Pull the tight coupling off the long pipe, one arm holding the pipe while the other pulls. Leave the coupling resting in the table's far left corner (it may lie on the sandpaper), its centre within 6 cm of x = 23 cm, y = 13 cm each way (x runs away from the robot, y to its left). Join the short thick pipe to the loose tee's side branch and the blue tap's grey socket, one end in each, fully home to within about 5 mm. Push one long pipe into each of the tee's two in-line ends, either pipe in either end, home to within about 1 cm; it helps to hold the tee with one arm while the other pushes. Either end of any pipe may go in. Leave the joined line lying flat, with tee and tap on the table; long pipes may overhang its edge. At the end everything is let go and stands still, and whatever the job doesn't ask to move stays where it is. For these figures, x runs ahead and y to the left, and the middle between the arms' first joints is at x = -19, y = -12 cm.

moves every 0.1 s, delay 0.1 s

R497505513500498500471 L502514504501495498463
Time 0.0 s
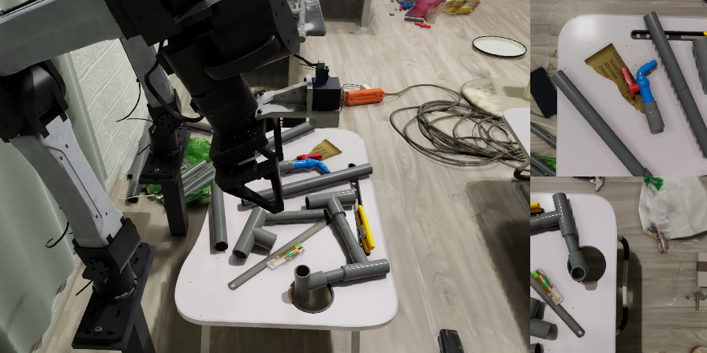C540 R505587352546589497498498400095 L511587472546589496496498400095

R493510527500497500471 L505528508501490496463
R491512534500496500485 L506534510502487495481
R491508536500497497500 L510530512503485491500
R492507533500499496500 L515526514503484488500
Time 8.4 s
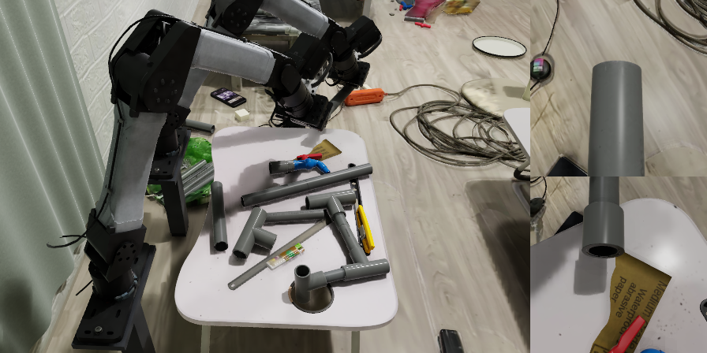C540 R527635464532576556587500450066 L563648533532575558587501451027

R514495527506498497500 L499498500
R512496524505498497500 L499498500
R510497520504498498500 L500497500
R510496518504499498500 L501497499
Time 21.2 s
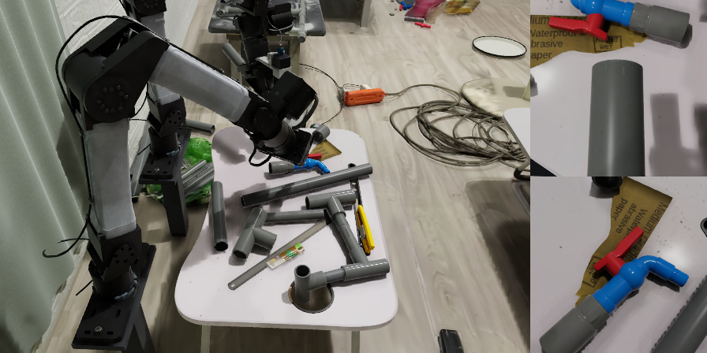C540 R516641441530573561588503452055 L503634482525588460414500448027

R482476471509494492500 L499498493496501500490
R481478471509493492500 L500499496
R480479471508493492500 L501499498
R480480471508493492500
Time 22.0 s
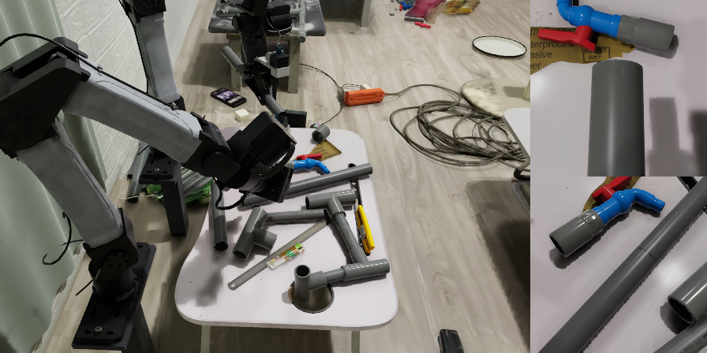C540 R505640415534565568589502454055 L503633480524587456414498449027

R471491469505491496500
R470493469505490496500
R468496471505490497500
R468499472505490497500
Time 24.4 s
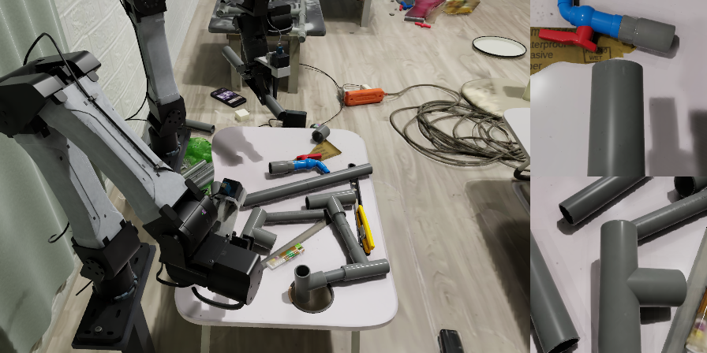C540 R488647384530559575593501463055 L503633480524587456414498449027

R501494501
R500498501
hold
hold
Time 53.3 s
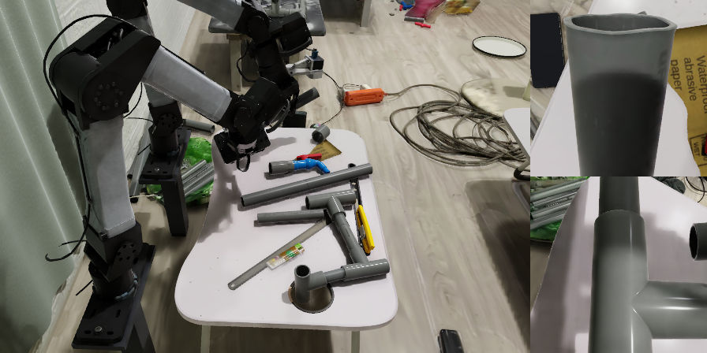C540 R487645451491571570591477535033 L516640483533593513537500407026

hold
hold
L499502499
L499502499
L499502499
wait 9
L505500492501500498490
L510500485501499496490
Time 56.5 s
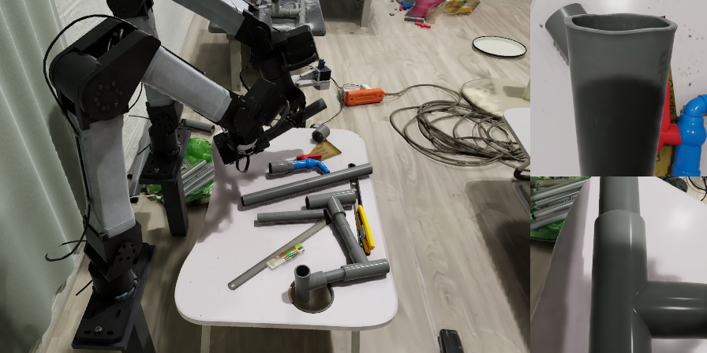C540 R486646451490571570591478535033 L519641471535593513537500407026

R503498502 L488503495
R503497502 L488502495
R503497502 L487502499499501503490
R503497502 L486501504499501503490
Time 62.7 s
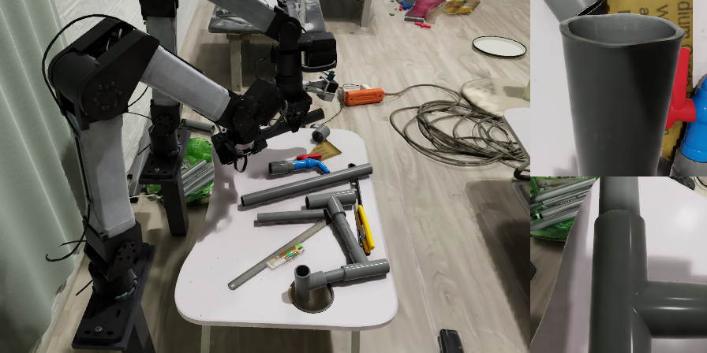C540 R484646451489572568591480536033 L517645470507600503537500407026

R504497503 L482516497495499518490
R504497503502500498490 L482517497494499519490
R504497503502500498490 L482516497495499517490
R504497503502500498490 L481513497496499514490
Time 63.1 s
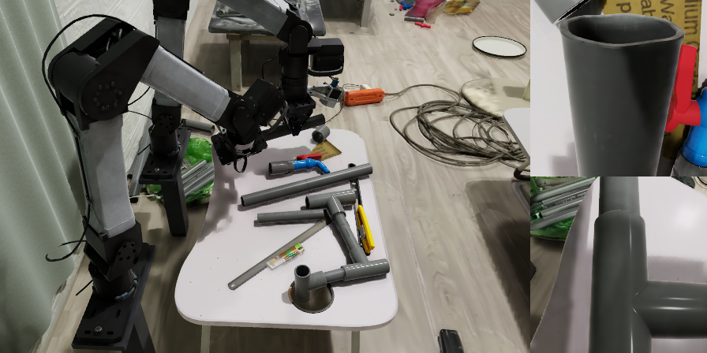C540 R485646450489572568591480536033 L517648470500600500537500407026

R503496504503499498490 L478510499498497511490
R501496503 L480509501499495509490
R501496503 L478507501500495506490
R502496503 L477505500501496504490
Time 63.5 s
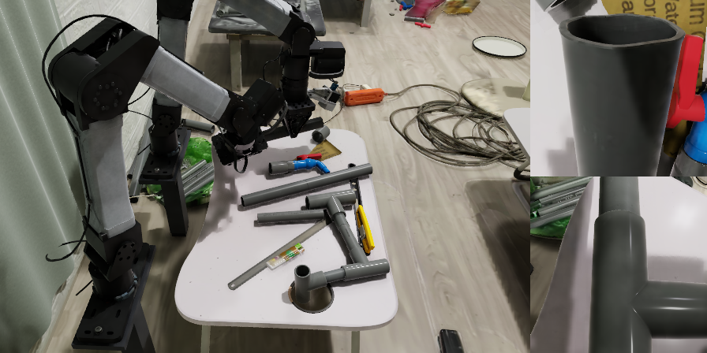C540 R485646450490572568591479536033 L516649470497600498538499407026

R503495504 L478503498501499503490
R505494505503501499490 L478501496502501503490
R505494505503501500490 L477503494502502505490
R505494505503502500490 L475504491501504506490
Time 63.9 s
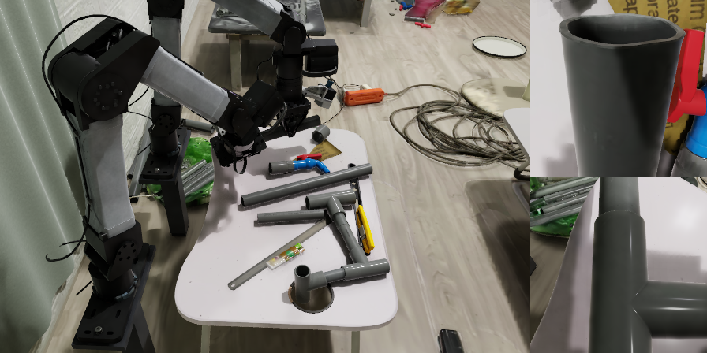C540 R484647450489573568590479538033 L515648470502600499538498408026

R506493505503502500490 L473507490500503510490
R506493504503502500490 L471510490498502514490
R506493505503502500490 L469511492497500516490
R506493505503502500490 L468512493497498517490
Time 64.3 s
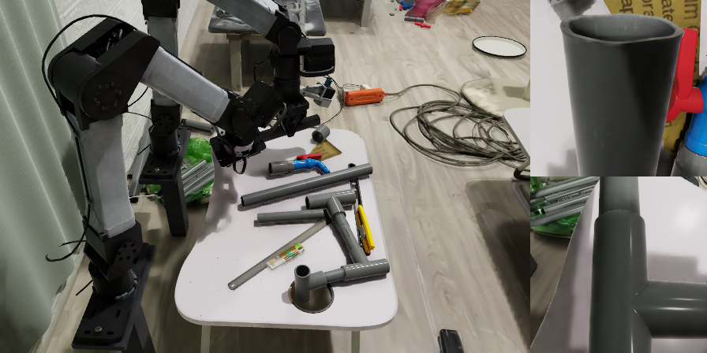C540 R484647450488573568590479538033 L514647469505600500537499407026

R506493505503502500490 L468511495498496515490
R506493505503502500490 L468510496498495514490
R506493505503502500490 L468508496499495512490
R507493505503502499490 L470505496500496509490
R509492506503503499490 L474503495500498509490
R510491506503503499490 L478503494499500510490
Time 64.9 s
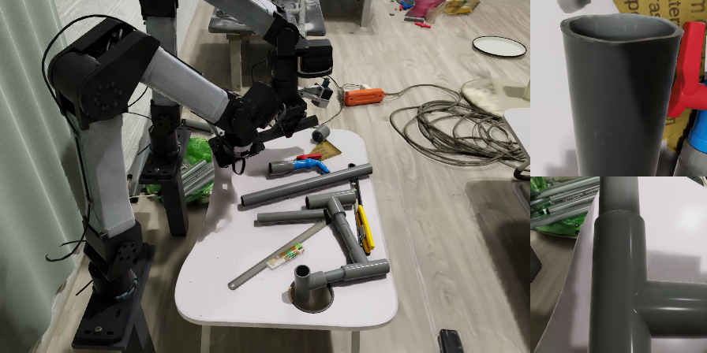C540 R483647450487573567590480539033 L513648470505600501538499407026

R510492506503504499490 L478505493499501511490
R510492506503504499490 L478505493499501511490
R510492506503504499490 L478505493498501511490
R510492506503504499490 L478505493498501511490
R510492506503504499490 L478505493498501511490
R510491506503504499490 L478505493498501511490
R510491506503504499490 L478505493498501511490
R510491506503504499490 L478505493498501511490
R510491506503504499490 L478505493498501511490
R510492506503504499490 L478505493498501511490
R510491506503504499490 L478505493499501511490
R510491506503504499490 L478505493498501511490
R510492506503504499490 L478505493498500511490
R510491506503504499490 L500500500500500500490
R510491506503504499490
R510491506503504499490
R509492506503504500490 L498501500
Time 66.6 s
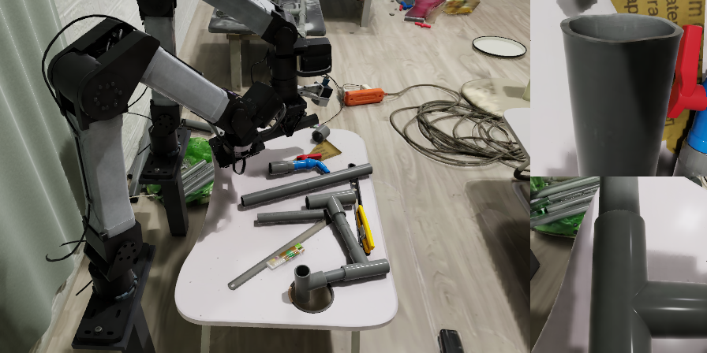C540 R483647450488573567589479539033 L514647470506600501538499407026

R508492505503503500490 L498501500
R508492505503503500490 L499500500500500501490
R508492505503503500490 L500500500
R508492505503503500490
R507492505503503501490
R507492505503503501490
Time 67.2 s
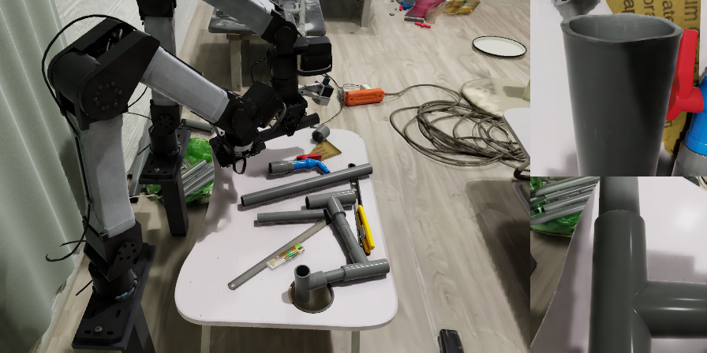C540 R484647450489573568589478539033 L514647470507600501537498407026

R507492505503503501490 L498501500
R507492505503503501490 L498501500
R507492505503503501490 L498501500
R507492505503503501490 L498501500
R507492505503503501490 L498501500
R507492505503503501490 L498501500
R506492505503503501490 L498501500
R506492505503503501490 L498501500
R507492505503503501490 L498501500
R506492505503503501490 L498501500
R506492505503503501490 L498501500
R506492505503503501490 L497503503499497508490
R506492504503503501490 L496505507498494516490
R505493504502502501490 L497504507499494512490
R501496501 L495503504500495507490
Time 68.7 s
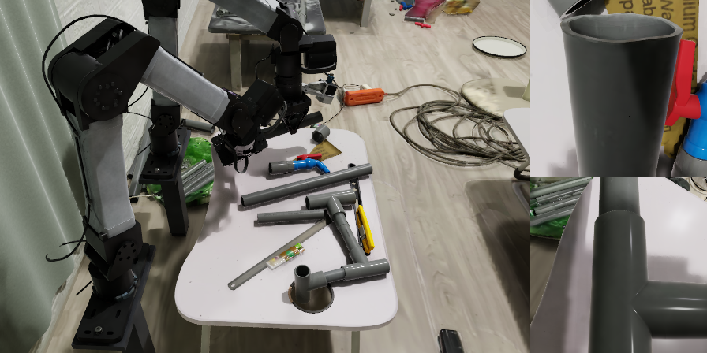C540 R486646451491571570590476536033 L516646471504600501538499407026

R498497500 L491501500501499501490
R498497500 L490500497502502500490
R499498500 L489502494501504502490
R500498500 L488504491501507505490
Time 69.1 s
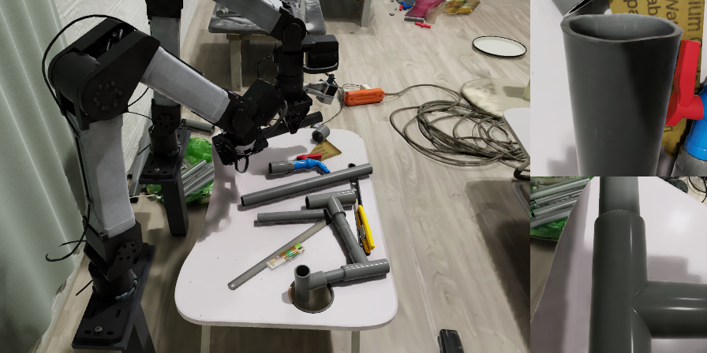C540 R485646451491571570590476537033 L516646471504600501538499408026

R500498500 L486507491499506509490
R500498500 L484510492498504512490
R500497501 L481511495497499513490
R500498501 L480512497497496514490
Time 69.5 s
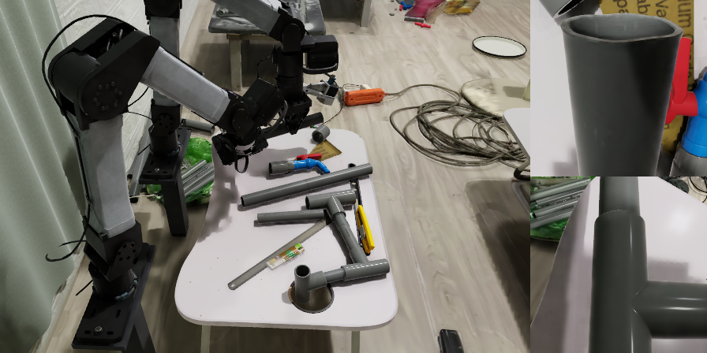C540 R485646451490571570590477536033 L516646470504600501535499406026

R501497501 L478510499498493511490
R502497501 L478507501499491509490
R502497501 L477504501500491506490
R503497502 L477501500501493502490
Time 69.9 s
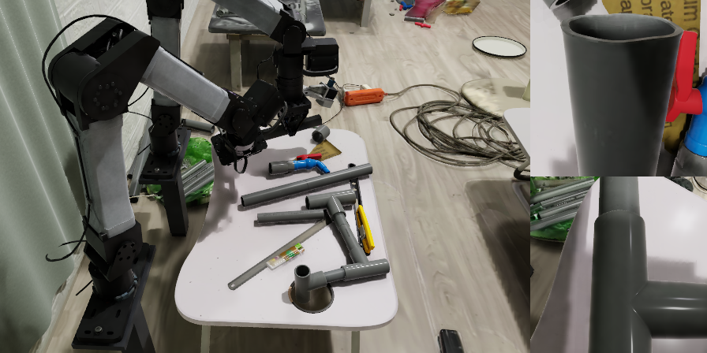C540 R484646451488572569591479537033 L515647470502600500537500407026

R505496503 L478498497502497501490
R507495503 L479498493502501501490
R508496503501504500490 L479502489500504506490
R508496502501504500490 L478505485499507509490
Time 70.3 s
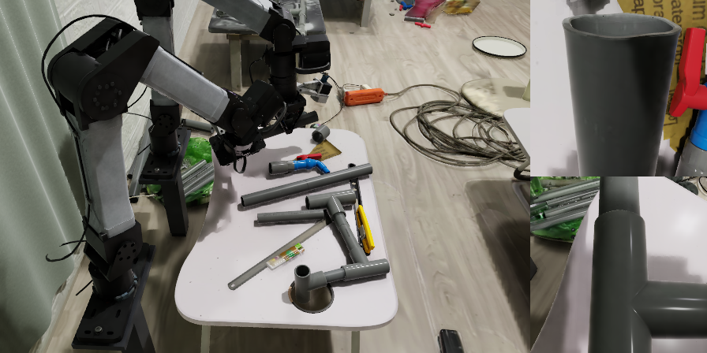C540 R483646451487571569589478539033 L513646471508600503538500408026

R508497502501504500490 L477508486497506514490
R508497502501504500490 L476511486495505517490
R508497502501504499490 L476512489494501518490
R508497502501503499490 L475513492494497518490
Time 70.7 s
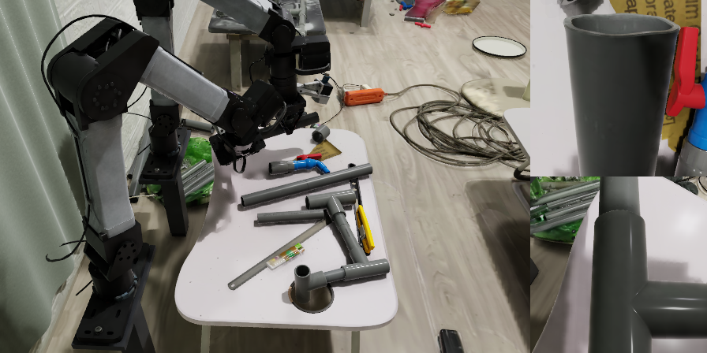C540 R483646451487571569590480538033 L514646470507600504535501407026

R509497502501502497490 L475510495495494514490
R509497502501501497490 L475507498496491512490
R509497503501501496490 L475504498497492508490
R509497503501501497490 L476502498498493505490
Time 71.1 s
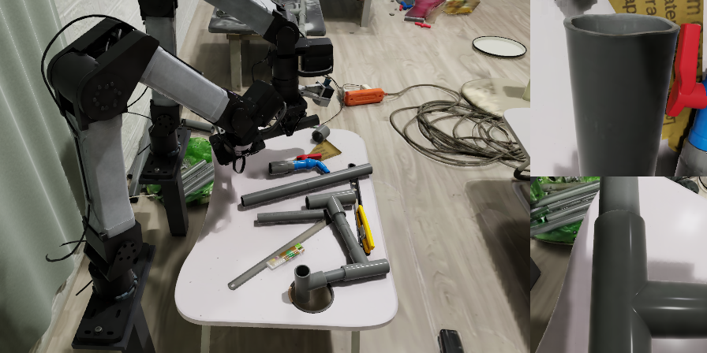C540 R483646451487571569591481537033 L514647470505600503536501407026

R509497503501502497490 L477500495499497504490
R510496503501503497490 L480499491499501504490
R511496503501504498490 L482502491498501508490
R511496503501504498490 L484505491497501511490
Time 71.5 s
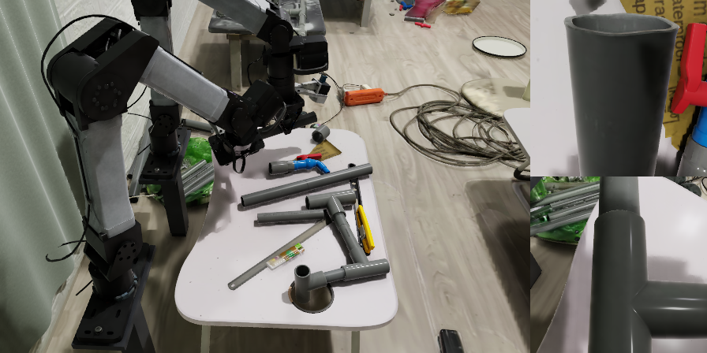C540 R482646451486571569590479539033 L513646470508600504538500408026

R511497503501504499490 L484506491496501512490
R510497503501504499490 L483506491496501512490
R510497503501504498490 L482506491496500511490
R510498502501503498490 L482506491496500511490
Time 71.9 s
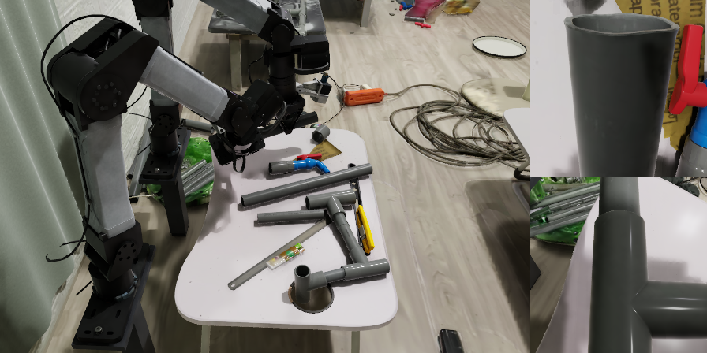C540 R483646451486571569590480538033 L513646470508600504537501407026

R510498502501503498490 L482506491496500511490
R509498502501503498490 L482506491496500511490
R509498502500503498490 L482506491496500511490
R510498502500503498490 L481506491496500511490
R510498502501503498490 L481506491496500511490
R509498502501503498490 L481506491496500511490
R509498502501503498490 L482506491496500511490
R509498502501503498490 L482506491496500511490
R510498502500503498490 L482506491496500511490
R509498502500503498490 L500500500500500500490
R509498502501503498490
R509498502501503498490
R509498502501503498490
R509498502500503498490
R509498502500503498490
R509498502500503498490
R509498502501503498490 L499500500
R509498502501503498490 L500500500
R508498502501503498490
R508498502501503498490
R508498502500503498490
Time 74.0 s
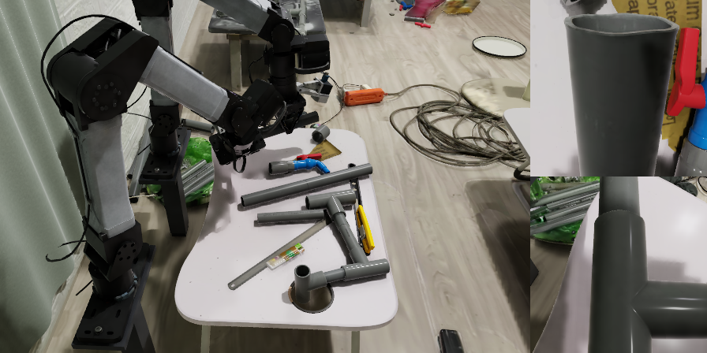C540 R483646451487571569590479538033 L514646470509600504537500407026

R508499502500503498490
R508499502
R508498502
R508498502
R507498502
R507498502
R508498502
R507498502
R507498502
R507498502
R507498502
R507498502 L499501500499499504490
R508498502 L500502499498499508490
R507498502 L500505500497498511490
R505500500 L496509500496496513490
R501502499 L491512501495494515490
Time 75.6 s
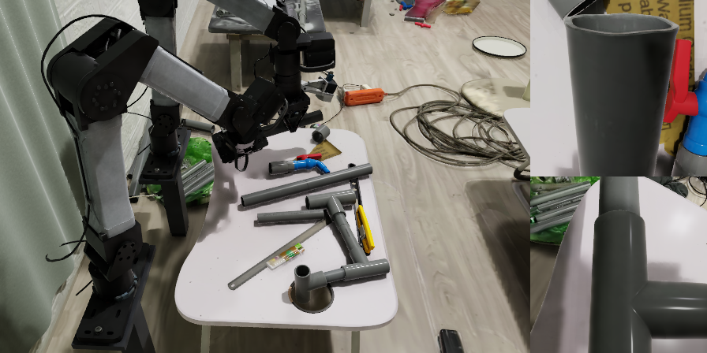C540 R485645452490570570591477536033 L516645470507600503536501407026

R500502499 L490513502495494515490
R500502499 L489513501495495515490
R497503498 L492513501496497513490
R498502499 L493513500496499513490
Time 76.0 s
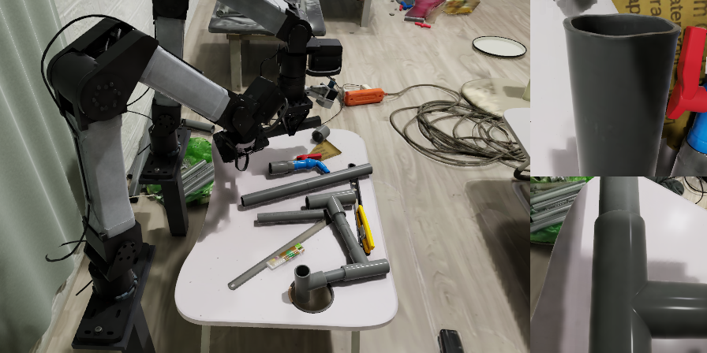C540 R486645452491570570591477534033 L515647470496600499537500407027

R498502499 L493514498496501514490
R498502499 L493513498497503511490
R499500501501497499490 L493511498499504509490
R499499502501497499490 L494508499501503505490
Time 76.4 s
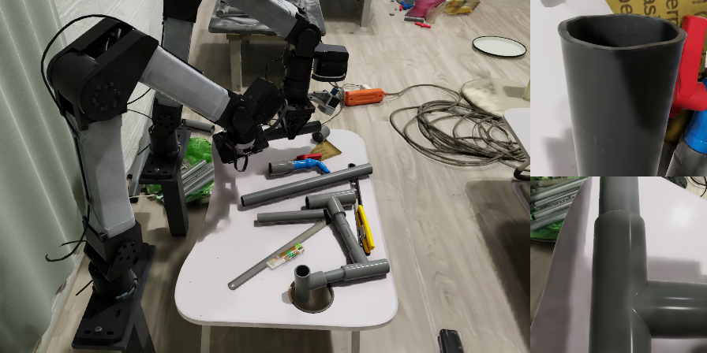C540 R486645451491572569592479533033 L515649469490599495536499407026

R499499502502497499490 L494506500502503503490
R499499502502497499490 L493504502503501500490
R499499502 L492502504504498498490
R500497503 L492501506504495499490
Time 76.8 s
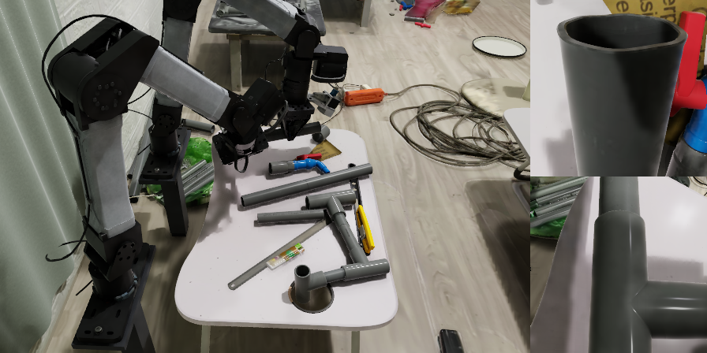C540 R485646450491572568591479535033 L514649468490599495535498406026

R501496503 L491501508503493501490
R501497503 L492505507502493505490
R501497502 L492507505501495507490
R501498502 L494507503501497506490
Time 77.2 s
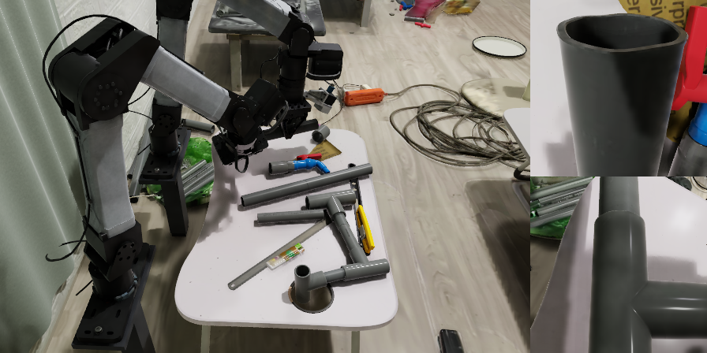C540 R485646451490572569590478537033 L513649469492600496537499407026

R501498502 L494507501501500506490
R501498502 L495507501501500505490
R501498502 L495507501501500505490
R501498501 L495507501501500505490
R501498501 L496507501501499505490
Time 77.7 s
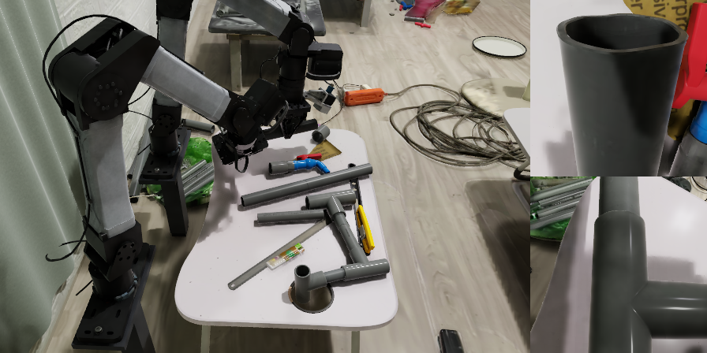C540 R485646451490571569591478536033 L512648469492600496537499407026

R501499501 L496507501501499505490
R501499501 L496507502501499505490
R501499501 L496506501501499504490
R502498501 L497504501
